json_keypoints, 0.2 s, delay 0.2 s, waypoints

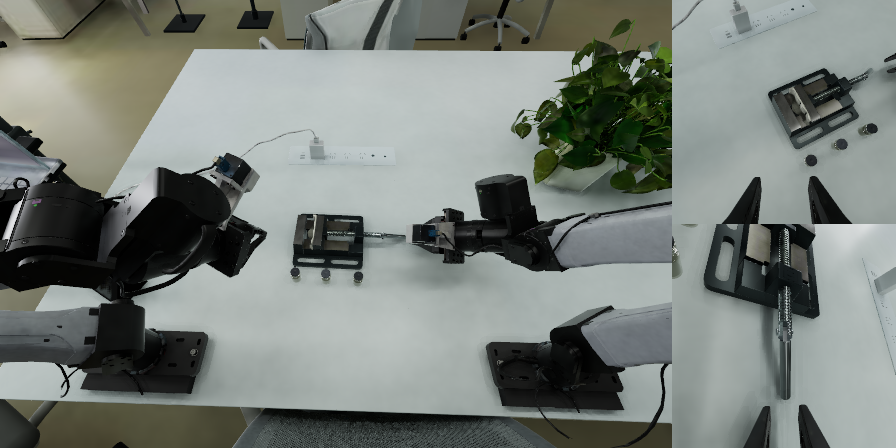R 238 -145 41, 35 70 -63, 88 -1 47, 21. L 159 155 176, 62 -32 -72, -47 -88 0, 36. Camera -83 5 563, 56 3 -83, 3 -100 -1
{"right": {"points": [196.3, -228.9, 116.4, 219.6, -145.0, 31.2, 256.2, -145.6, 50.8]}, "left": {"points": [84.9, 193.9, 261.8, 145.6, 130.2, 175.5, 172.0, 179.7, 175.7]}}

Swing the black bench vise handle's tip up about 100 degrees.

{"right": {"points": [204.6, -215.9, 110.3, 229.1, -132.6, 24.9, 265.9, -133.3, 45.1]}, "left": {"points": [84.7, 193.7, 261.8, 145.5, 129.9, 175.5, 172.1, 180.0, 175.8]}}
